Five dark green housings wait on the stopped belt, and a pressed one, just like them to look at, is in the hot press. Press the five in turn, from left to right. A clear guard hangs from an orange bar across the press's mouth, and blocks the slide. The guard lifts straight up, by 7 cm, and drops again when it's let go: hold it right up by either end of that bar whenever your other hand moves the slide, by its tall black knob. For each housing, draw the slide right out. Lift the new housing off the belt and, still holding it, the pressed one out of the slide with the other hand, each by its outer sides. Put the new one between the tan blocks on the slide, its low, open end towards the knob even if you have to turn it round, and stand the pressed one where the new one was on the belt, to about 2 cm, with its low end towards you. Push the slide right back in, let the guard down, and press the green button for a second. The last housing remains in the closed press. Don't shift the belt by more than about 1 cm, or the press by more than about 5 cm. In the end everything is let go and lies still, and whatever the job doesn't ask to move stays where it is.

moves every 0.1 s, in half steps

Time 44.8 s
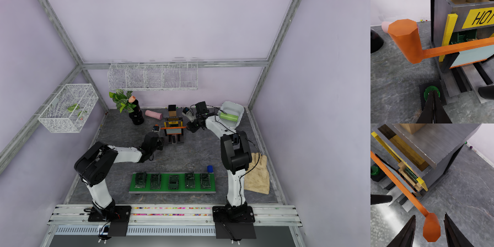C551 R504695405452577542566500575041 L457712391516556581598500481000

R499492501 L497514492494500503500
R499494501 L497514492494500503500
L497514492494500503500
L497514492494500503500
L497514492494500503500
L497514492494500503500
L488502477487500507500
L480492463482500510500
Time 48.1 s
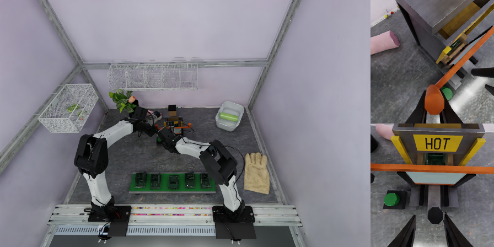C551 R478702386492570571599501510040 L452701399539581544576498435018

R507516515503506491500 L510466510510502493484
R507518515503506491500 L510466510510502493483
R510516513503504491500 L510468510508502494483
R510512507501504493500 L510470507508502494490
R507502504 L507474504507502496490
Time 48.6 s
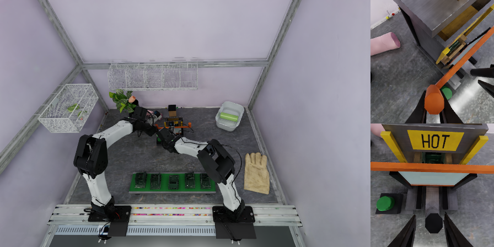C551 R479704388496569572600497508040 L452699399540580544576498435018

L506464497501502496490
L503458491496502499490
L503434491
L503418491
L507408499500502497490
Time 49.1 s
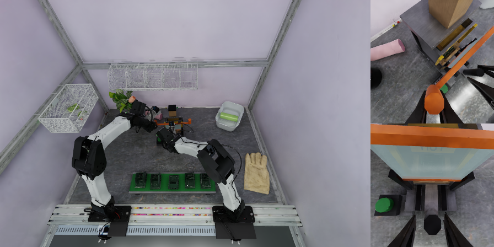C551 R479704388497568573600497507040 L452688399539581544576499435018

L509406506504502496490
L510428510506502494490
L510450513508502494490
L511454514510502493490
L511454514510502493490
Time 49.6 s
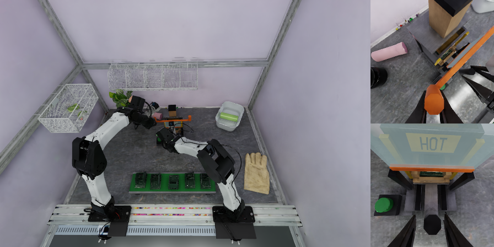C551 R479704388497569573600497507040 L452683399539581543576499435018

L511454514510502493490
L511454514510502493490
L511454514511500491490
L511454514511502491490
L511454514511500491490
